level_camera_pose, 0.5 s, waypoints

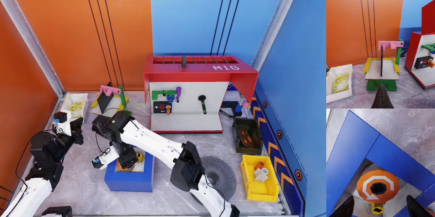R -151 720 349, -5 100 3, -55 -5 83, 78. L -329 616 463, 25 8 96, 97 1 -25, 0. Camera 873, 0 76 65, 100 0 0
R462680337495600503445495583078 L418654366525508596597501475000

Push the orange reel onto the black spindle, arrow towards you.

R463687337499600501442499582078
